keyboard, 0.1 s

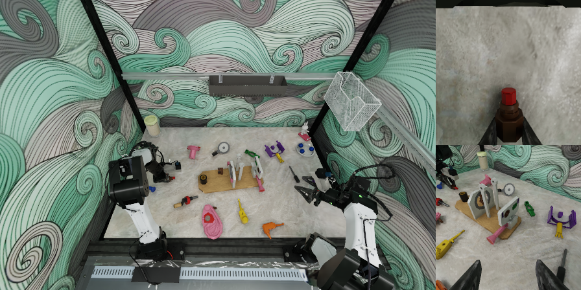R 347 667 357, -65 36 67, 72 0 70, 59. L -273 841 477, 25 97 7, 28 0 -96, 27. Camera 861, 0 76 65, 100 0 0

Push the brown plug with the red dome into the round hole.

L> r8 x27
